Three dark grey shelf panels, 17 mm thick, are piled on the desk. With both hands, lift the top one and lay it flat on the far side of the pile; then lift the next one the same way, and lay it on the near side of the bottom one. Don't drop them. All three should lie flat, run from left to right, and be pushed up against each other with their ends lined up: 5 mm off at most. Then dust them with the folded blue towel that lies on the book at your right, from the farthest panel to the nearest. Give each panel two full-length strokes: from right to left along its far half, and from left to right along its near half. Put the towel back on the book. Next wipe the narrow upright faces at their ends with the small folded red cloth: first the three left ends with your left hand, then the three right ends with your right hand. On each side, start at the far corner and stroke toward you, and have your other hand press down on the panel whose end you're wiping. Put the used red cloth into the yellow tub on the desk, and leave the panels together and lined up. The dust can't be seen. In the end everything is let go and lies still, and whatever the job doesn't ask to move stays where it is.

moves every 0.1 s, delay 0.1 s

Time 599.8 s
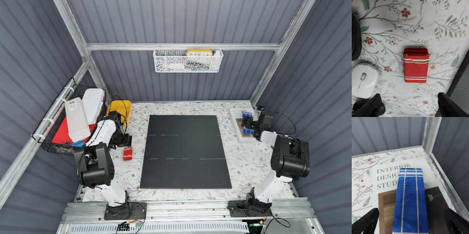C551 R624698406518554582598500478089 L423703357496600500599504514078

R504512515503500499500
R504512516504500499500
R504513515503500499500
R503514515
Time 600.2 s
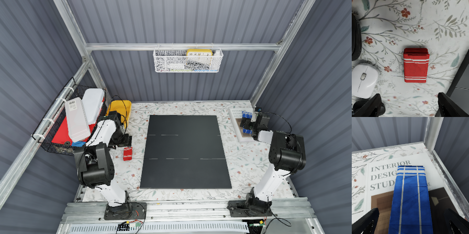C551 R624704410518554582598500478089 L423703357496600500599504514078

R503514514
R502507511
R502502506
R501497503
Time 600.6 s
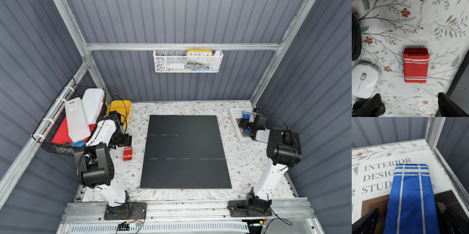C551 R625709413518554582598500478089 L423703357496600500599504514078

R501496503
R501497502502500500494
R501498502502500500494
R501499501501500500488
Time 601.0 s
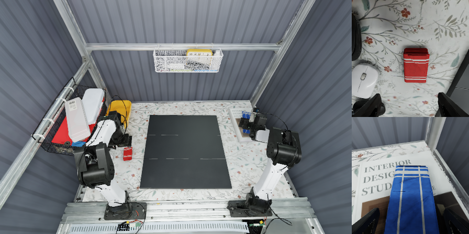C551 R625709414519553583598500478085 L423703357496600500599504514078

R501500501501500500488
R500501500500500500488
R500502500500500500488
R500502499499500500488
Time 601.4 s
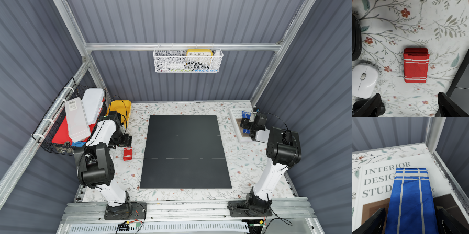C551 R625708414519552584598500478068 L423703357496600500599504514078

R500502499499500500488
R500501499499500500488
R500502499499500500494
R500502499499500500494
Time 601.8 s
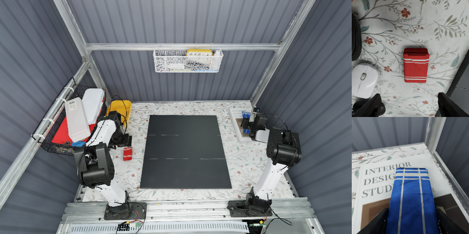C551 R625708414519552584598500478061 L423703357496600500599504514078

R500488499499500500494
R500474499499500500504
R493465500499494500500
R485457501501489500500
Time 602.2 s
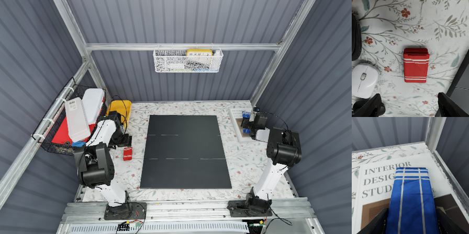C551 R625707415518554582598500478061 L423703357496600500599504514078

R476463503502482499500
R469475504502476499500
R464488504501473499500
R461494503501471499500
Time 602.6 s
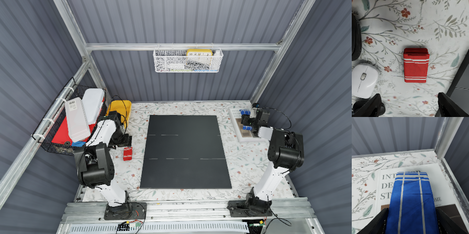C551 R620700416507553584600500492061 L423703357496600500599504514078

R460495505502470499500
R459498505502469499500
R458503504501469500500
R457506502500469500500
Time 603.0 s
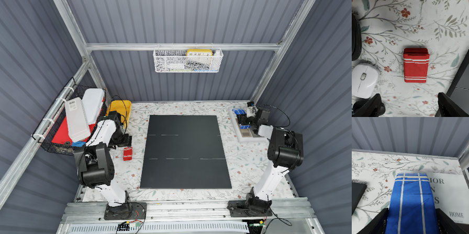C551 R611699418485552584598499517061 L423703357496600500599504514078

R456505501500469500500
R456504501500468500500
R457504500500468500500
R457505498500468500500
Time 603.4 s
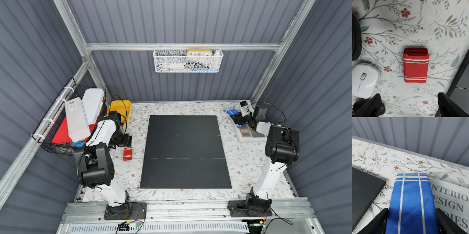C551 R601701422464552577590499543061 L423703357496600500599504514078

R457507495499469501500
R457508493498469501500
R457508493498469502500
R458507492498468502500
